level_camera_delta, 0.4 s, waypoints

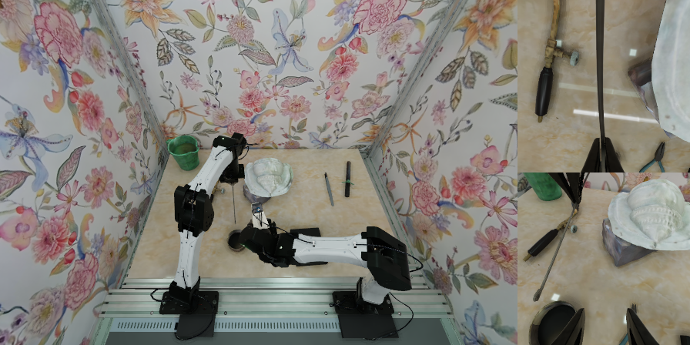R -8 744 377, -22 51 83, 96 -1 26, 37. L -114 745 559, -6 99 10, 99 4 13, 3. Camera 901, 0 77 64, 100 0 0

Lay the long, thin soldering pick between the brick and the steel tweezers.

R500500500500500500499 L573488450516486499497
